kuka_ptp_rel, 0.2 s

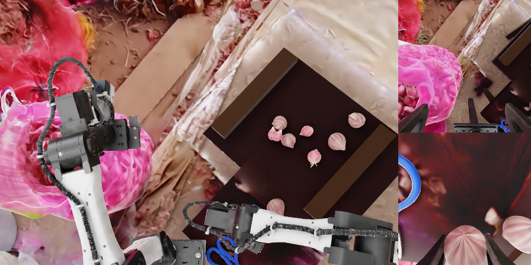R joints 80 120 86 -58 0 17, 66 62 48, -1 -4 -100, 89 -46 1, 44. L joints 14 78 97 -85 5 12, 272 361 323, 42 0 -91, 1 -100 0, 94. Camera 5 -15 1280, 25 19 -95, 3 -98 -19

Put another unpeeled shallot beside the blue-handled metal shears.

R: PTP_REL {A1 -0.16, A2 -0.01, A3 -1.06, A4 1.29, A5 0.00, A6 -0.21}
R: GRIP(39.8)
